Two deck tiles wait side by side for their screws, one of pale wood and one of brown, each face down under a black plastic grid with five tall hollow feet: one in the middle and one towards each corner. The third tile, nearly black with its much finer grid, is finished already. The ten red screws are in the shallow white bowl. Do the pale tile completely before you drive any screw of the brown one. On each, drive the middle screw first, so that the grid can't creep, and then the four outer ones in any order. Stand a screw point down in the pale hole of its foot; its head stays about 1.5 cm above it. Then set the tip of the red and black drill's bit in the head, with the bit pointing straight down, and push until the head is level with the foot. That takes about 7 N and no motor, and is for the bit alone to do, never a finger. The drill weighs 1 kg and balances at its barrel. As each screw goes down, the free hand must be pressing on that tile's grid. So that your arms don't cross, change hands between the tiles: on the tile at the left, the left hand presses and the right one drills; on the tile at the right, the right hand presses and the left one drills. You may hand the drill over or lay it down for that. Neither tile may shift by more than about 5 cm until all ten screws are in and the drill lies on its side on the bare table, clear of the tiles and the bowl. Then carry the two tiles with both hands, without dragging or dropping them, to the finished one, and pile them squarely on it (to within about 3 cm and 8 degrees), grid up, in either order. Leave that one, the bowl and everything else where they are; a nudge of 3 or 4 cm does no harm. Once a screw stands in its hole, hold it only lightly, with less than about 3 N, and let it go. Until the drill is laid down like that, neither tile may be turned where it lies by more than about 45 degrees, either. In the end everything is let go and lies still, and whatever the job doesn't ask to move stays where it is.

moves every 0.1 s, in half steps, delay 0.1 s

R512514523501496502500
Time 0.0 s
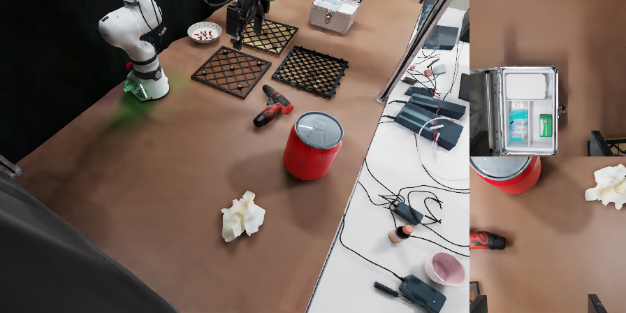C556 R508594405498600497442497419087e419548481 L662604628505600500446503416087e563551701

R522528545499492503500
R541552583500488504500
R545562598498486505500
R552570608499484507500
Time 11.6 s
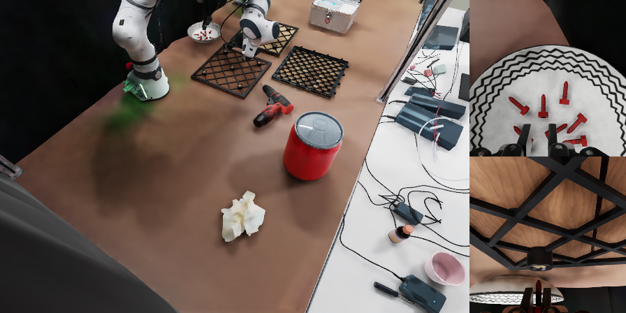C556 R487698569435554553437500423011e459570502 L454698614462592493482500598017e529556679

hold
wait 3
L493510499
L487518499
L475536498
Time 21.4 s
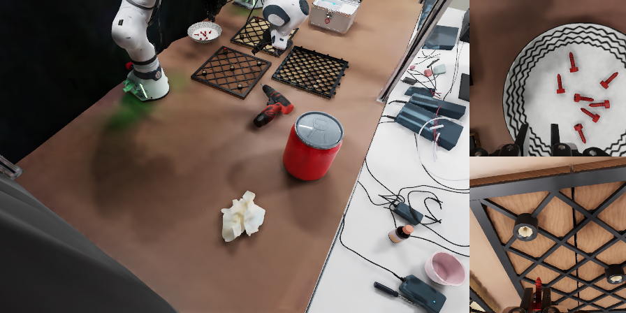C556 R525691545450577539439500421011e463575496 L467686610492599488421501562021e525550693

R554518483525508533490 L445554518482486514500
R533532481516504517490 L476542510493494505500
R500516515508500508490 L510520478494494501500
R497502523504500505490 L500520496
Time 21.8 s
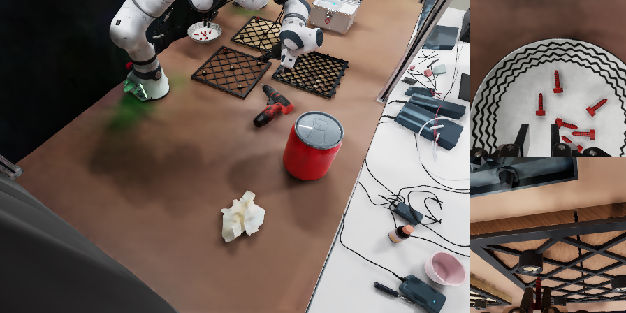C556 R532697542440562550436499423011e474591492 L460696611486597478417501555021e523553688

R501506502 L492516508
R501492497 L501494497
R501482508 L503492497
R498488510
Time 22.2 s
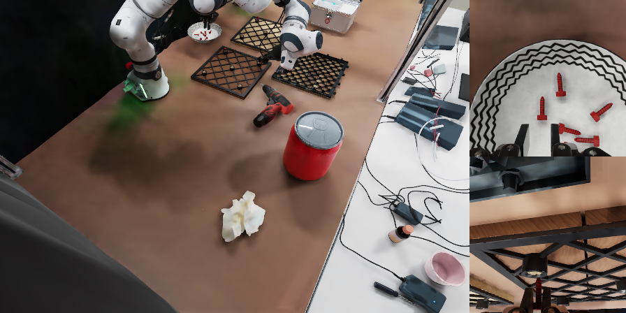C556 R533698542439561551435499424011e474593492 L459698612485596478417500555021e522554686

hold
hold
hold
R500498504
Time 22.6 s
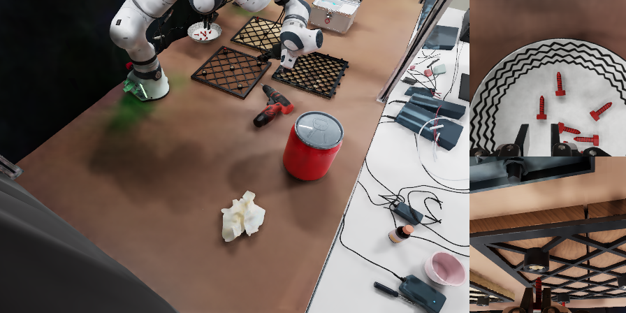C556 R532698542439560552435500424011e474592492 L459698612485596478417500555021e522554686

hold
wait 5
L498510496
L497520493
R502504499 L494540485
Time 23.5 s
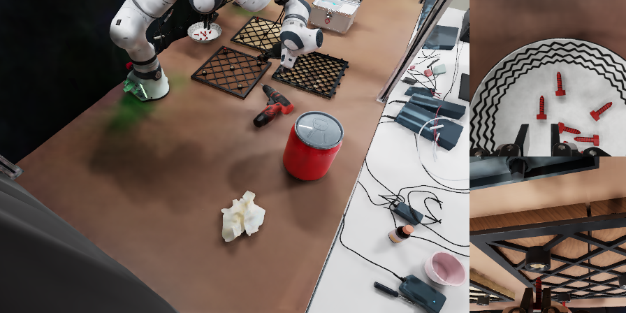C556 R533698542439560552435500424011e474592492 L459699612486597478417500555021e521555684

R502510499 L489550481
R502516499 L490550483
R501520497 L491542484
R501516497 L493526490
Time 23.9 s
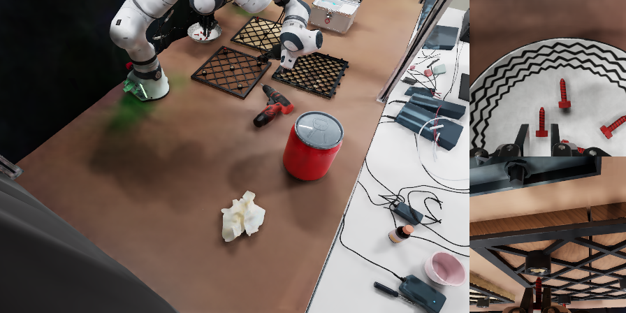C556 R533700542439560552435499424011e475593492 L457708609485597479417500555021e517560677

R501510497 L495518493
R502506499 L497508497
R502504499
R502504499499498498514 L500502500500502500479
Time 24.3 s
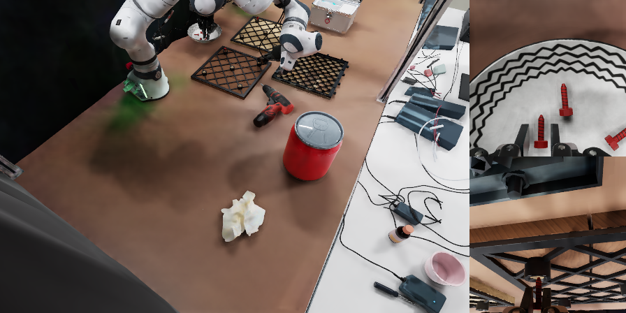C556 R533701542439560552435500424011e475594492 L457711608485597478417500555021e515561675

R502504499500498500511 L500502500500502500479
R502504499500498500510 L500502500500500500482
L500502500500500500489
R499478498497494497500 L500476500502500499489
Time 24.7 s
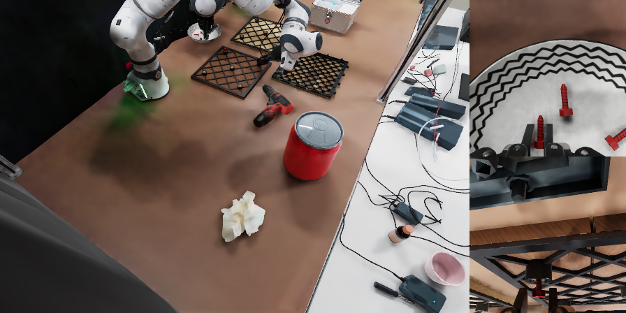C556 R533702542439560552435500424021e475593493 L457711608485597478417500556011e517560676

R497454497495490493500 L503448501502498499489
R469430498491474484500 L537414504505494496490
R438426499490462476500 L572404514508492494490
R408448499488456473500 L608440522513492494490
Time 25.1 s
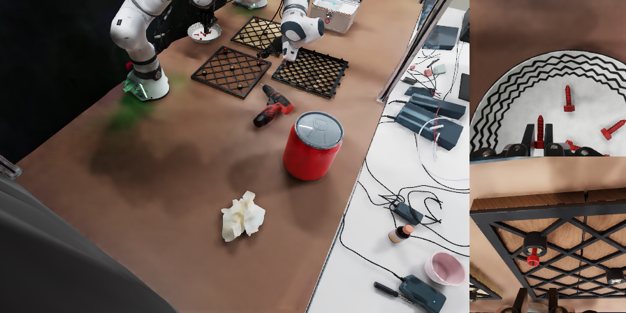C556 R528689541438569537450502414021e468583496 L463697608488597481415500552011e523555683

R398470497491456469500 L624474524515492494490
R389494492493458470500 L627500525516492493490
R391498496493460470500 L625494521515494494490
R394496507493458470500 L625488521517494490490
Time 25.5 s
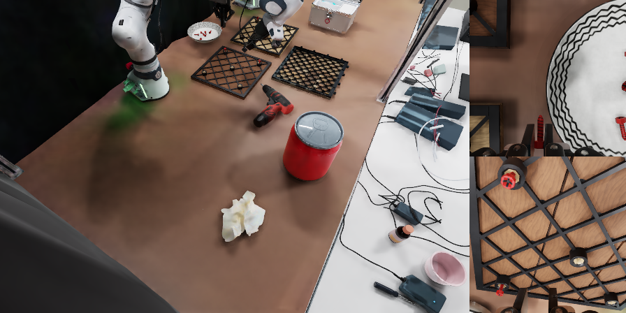C556 R507685541446583515480504402021e448562501 L489694612495599491412500547011e530549695

R396498517495456469500 L629490524521492488490
R408502534502456469500 L627492520526492489490
R417504545506456469500 L626492519527492488490
R432504565510456469500 L627492520531492486490
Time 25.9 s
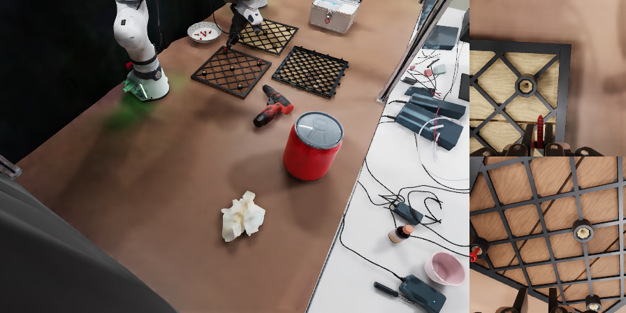C556 R488684548463593499514505401021e427550505 L516692617503600508409499541011e534548699

R441506579511456471500 L628490518531492486490
R453506593517460473500 L625492517536492486490
R461506596518460477500 L626494519537492486490
R467506600519460479500 L625492517544492485490
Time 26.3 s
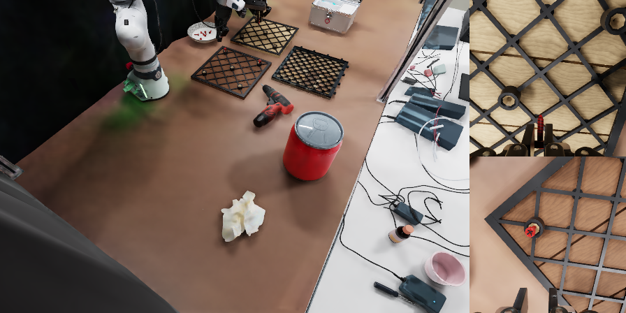C556 R477684566483598501546509412021e414547507 L543691622512594533406500535011e540550691

R467508600518462477500 L625492517546492484490
R468508601520462476500 L627490516550492484490
R467508600518462477500 L625492515550494484490
R468508601519460479500 L610512512550492484490
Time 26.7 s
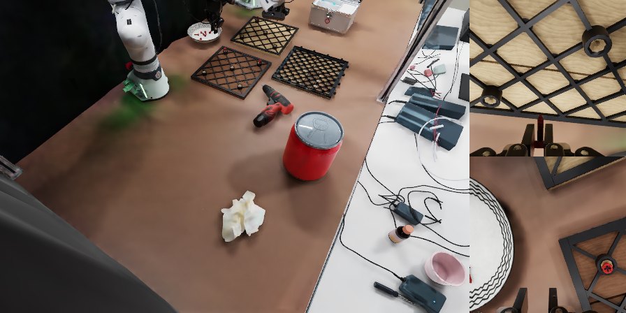C556 R470685587498599511571509430021e412547510 L570690626519575563404500529011e548560674

R469510603519460479500 L599534511550492484490
R472516600519460479500 L553546505535494491490
R472520600518460477500 L515542495520498496490
R476538589519462479500 L493510494
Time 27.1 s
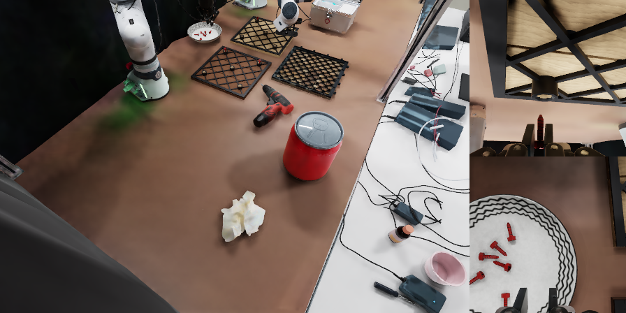C556 R464687609509596526590504456021e418550516 L583699628520555581403500525011e554575657

R482556578521464482500 L496492500
R494558542515476489500 L500494500
R504544520509490496500 L499496503
R506514504 L496498502
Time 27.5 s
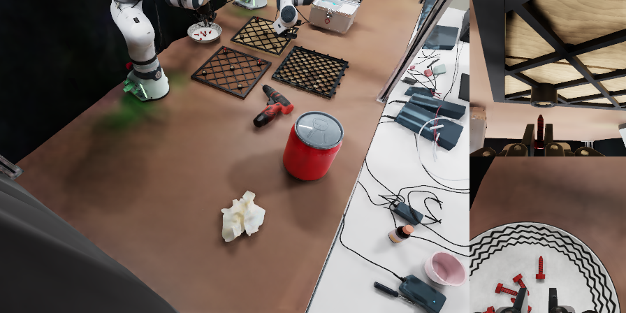C556 R462698618511592537596500473021e429556524 L583699628521554581403501525011e554576656

L496498502
L496498502
hold
hold
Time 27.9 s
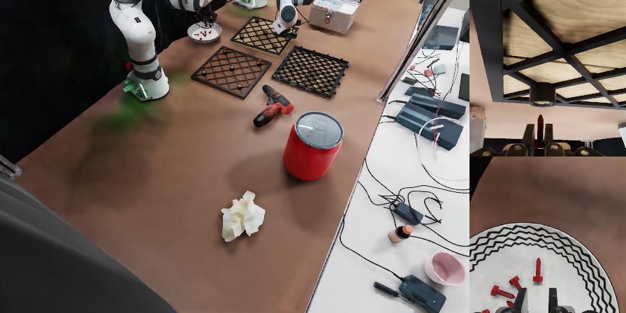C556 R462698619511592538596500473021e430557526 L582698628521554581403500525011e554576656

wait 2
R501508506 L500506500
R501518513500502500500 L499510498
R503536523500504500500 L499518498
R505546526500506500500 L499520498
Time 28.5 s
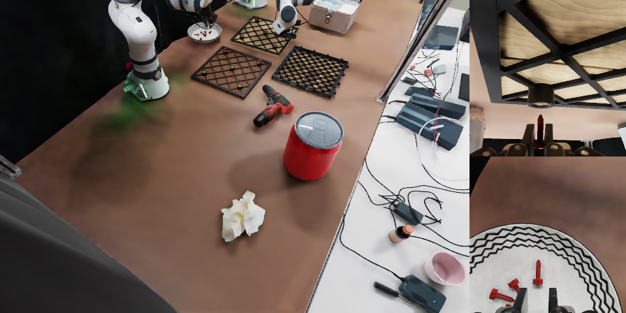C556 R462701621511592537596500472021e430559529 L582700628521554581403500525011e554577655

R509546525 L501516497
R509538520 L501510497
R507524512 L502504495
R503514507 L501504497
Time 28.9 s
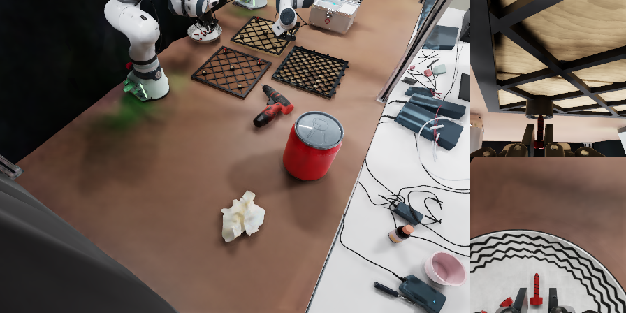C556 R463710625512592537595499470021e432564537 L582702628521554581403500525011e554578655

R500504504 L501504497500500500514
L501502497500500500511
R500500500500500500478 L501502497500500500510
R500502500500500500478
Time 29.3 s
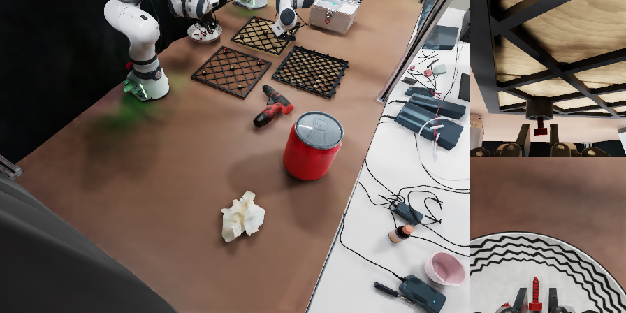C556 R463710625512592537595499470017e432565538 L582702628521554581403500525021e554577655

R500502500500500500482 L500476500496500500500
R500502500500500500489 L499450498492502501500
R499472498498504501489 L463424496479504507500
R500444496498506501489 L429424497468504512500
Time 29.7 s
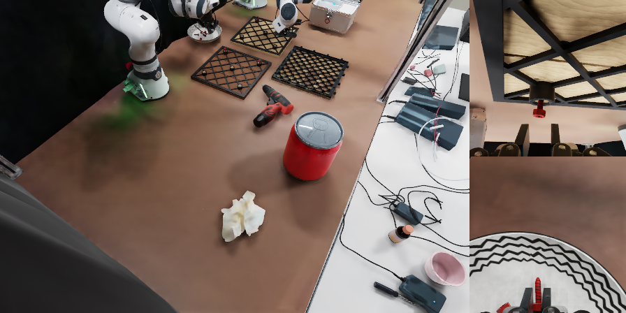C556 R463710625512592537595500469011e430562535 L580693626520560577403499526021e552571661

R491412456491516504490 L394456497464506514500
R484406413484524507490 L382482495466506513500
R473436374478526510490 L376508491468504512500
R472464366479526512490 L376508491468504512500
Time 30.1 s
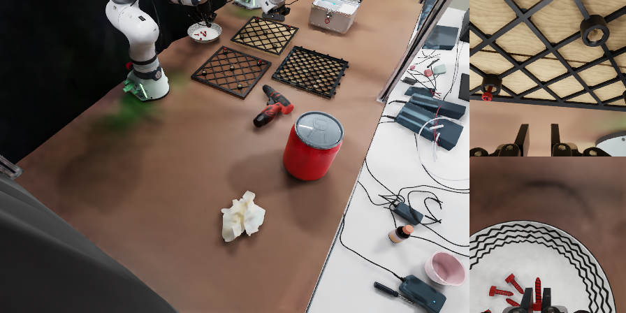C556 R461693611513596526589500455011e420553522 L556688624517579559405497531021e545557678

R471488360476528515490 L376500491466504513500
R474486363475528518490 L376498491466504513500
R473480363468526523490 L376502491466504513500
R474482361466526528490 L376504491466506513500
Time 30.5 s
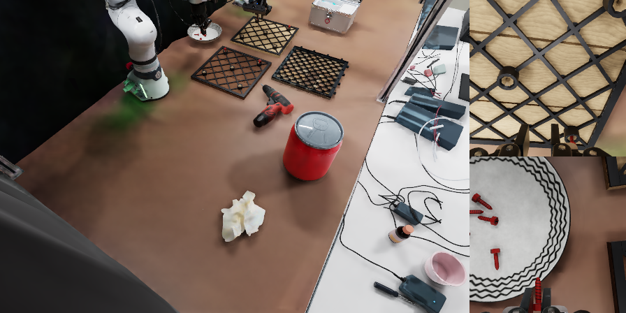C556 R455691583503600506578501438011e407546509 L530687621511592538406496535021e538550689

R486486360462526537490 L375502490467506515500
R495488360459526542490 L375500490467504515500
R509490367458526549490 L377500489467504515500
R522494372459524551490 L378502491466504513500
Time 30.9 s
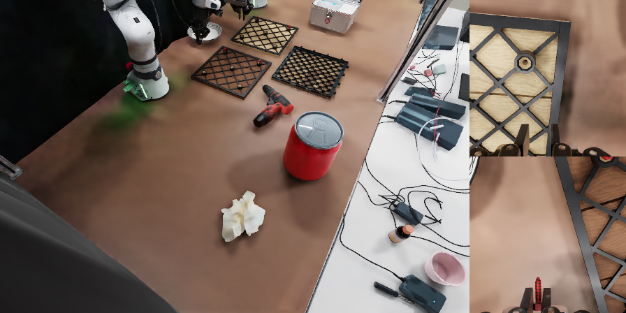C556 R452688554473594480564502423011e409547505 L504687618502599515408496540021e532548698

R530500380461522555490 L376502491466504513500
R534502384461522555490 L377502489466504513500
R531516401462520554490 L385502487471504513500
R529530413464520551490 L392504489473504512500
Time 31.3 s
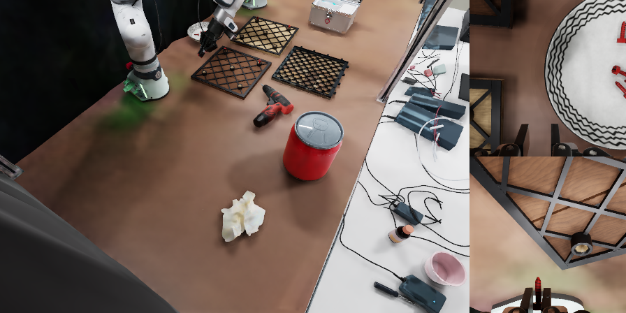C556 R458690530435567465549502413011e433555511 L478687616493599491410497544021e528548700

R517542453477512536490 L404504486474504509500
R510542483487506521490 L409506488474504509500
R503514503495500504490 L432516490480502509500
R500494500 L454524490485502506500
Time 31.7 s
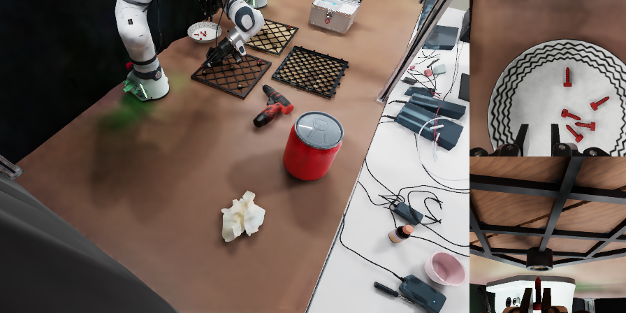C556 R460699524421550463543501410011e452567515 L459688614485596475412498547021e526550694

R503492497 L464530488487502506500
R500494496 L458526488485502506500
R498496496 L468526492489502505500
L486524493493500503500
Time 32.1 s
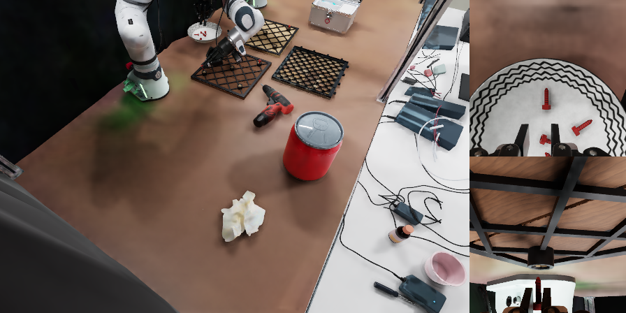C556 R460698524422550463542500409011e452567515 L452694612481593468412499548021e524554685

L498522495495500502500
L498522495495500502500
L495514498
L497504497
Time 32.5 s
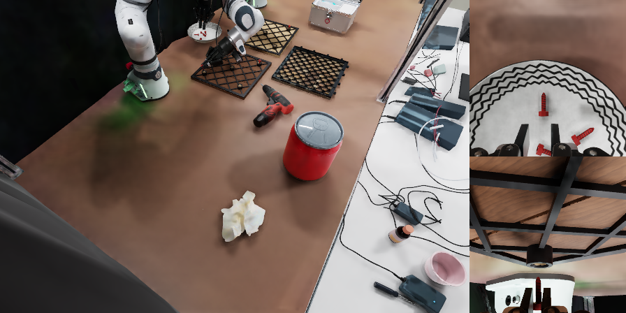C556 R460698523422550463543500410011e452567515 L451698611480591465412500548021e521556682

hold
hold
hold
hold
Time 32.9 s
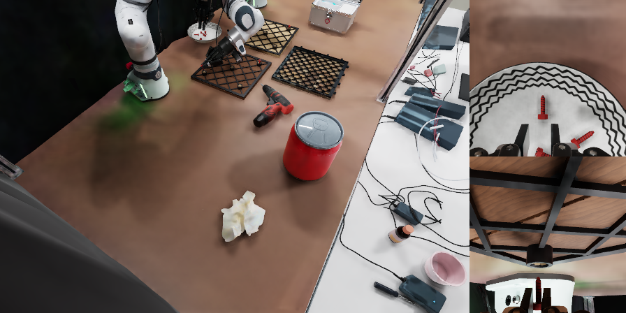C556 R460698523422550463543500410011e452567515 L451698611480591465412499548021e520556681

hold
hold
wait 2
R502506499 L498510496
R504512498 L494520492
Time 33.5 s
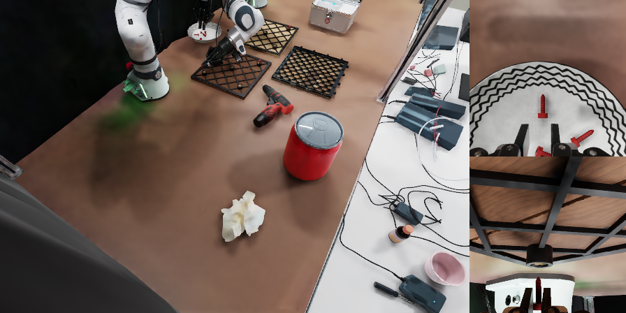C556 R460698523422550463543500410011e452567515 L452698611480591465412499548021e519557680

R504520498 L487538481
R502524499 L482548475
R503518501 L485546476
R503510501 L489538481
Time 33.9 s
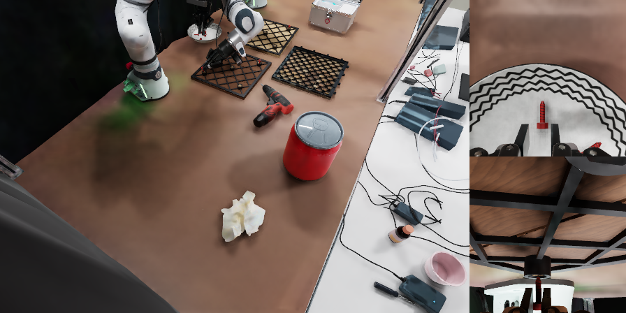C556 R460701523422550463543500410011e454568516 L450707608480592465412499548021e516562674

R503504503 L492524486
R503504501 L494516492
R501504502500500500514 L496508495
R503504501500500500511
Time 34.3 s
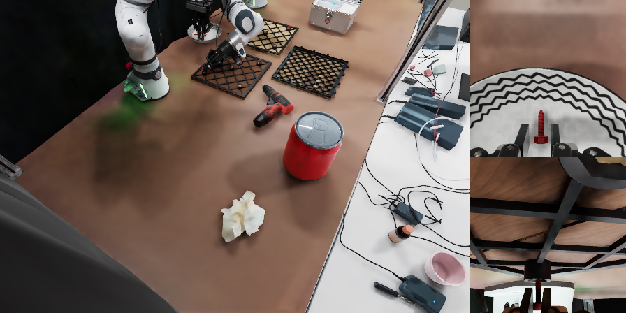C556 R460701523422550463543500410011e454569516 L449710606480592465412499548021e514565671

R503502501500500500510 L499500498500500500478
L497502499500500500478
R500472500505494491500 L497502499500500500482
R501446502509486485500 L498502501500500500489
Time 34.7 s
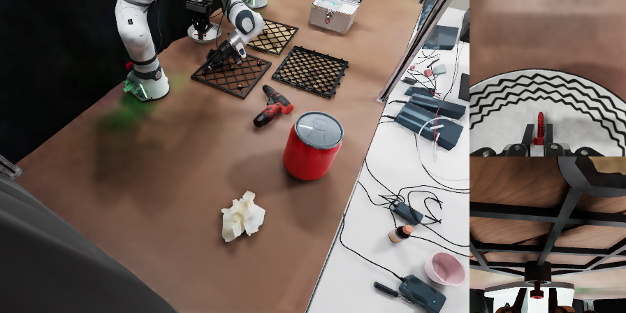C556 R461701523423551463544500410021e449565515 L449710606480591465412499548011e514565671

R498424525523472468500 L500474500500496500489
R496428545532462459500 L502448499502492499489
R493460564538456457500 L536420512507480497490
R491488534521476478500 L543446518507482497490
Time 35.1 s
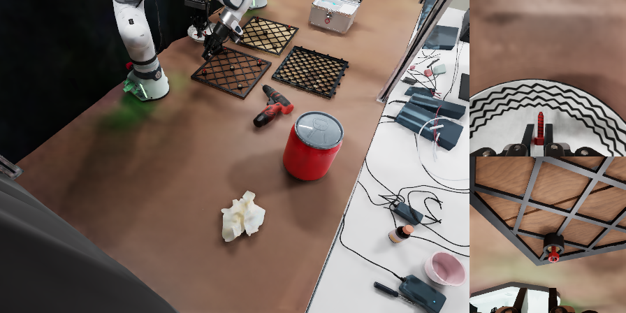C556 R461686532450577460566503425021e430552511 L449701606482592465409498541011e517561676

R496506541523478479500 L558446527511480495490
R505508526517484490500 L528468514507486497490
R498496555527474477500 L572470529515478494490
R492496567532464473500 L604478544520466496490
